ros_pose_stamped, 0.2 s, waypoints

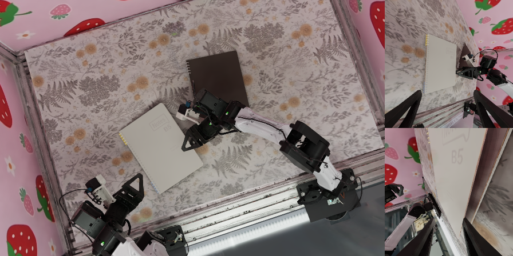R 272 97 59, -33 77 -55, 15 -53 -83, 50. L 206 299 174, 61 -51 -61, 21 -64 74, 96. Camera 178 118 1422, 11 -4 -99, -31 -95 0
right_pose: {position: {x: 0.2725, y: 0.0970, z: 0.0594}, orientation: {x: -0.868, y: -0.144, z: 0.114, w: 0.461}}
right_gripper: {position: 0.0504}
left_pose: {position: {x: 0.2063, y: 0.2992, z: 0.1737}, orientation: {x: 0.868, y: 0.229, z: 0.255, w: 0.360}}
left_gripper: {position: 0.0956}

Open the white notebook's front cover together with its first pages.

right_pose: {position: {x: 0.2759, y: 0.1020, z: 0.0855}, orientation: {x: -0.859, y: -0.155, z: 0.096, w: 0.479}}
right_gripper: {position: 0.0505}
left_pose: {position: {x: 0.2063, y: 0.2991, z: 0.1738}, orientation: {x: 0.868, y: 0.229, z: 0.255, w: 0.360}}
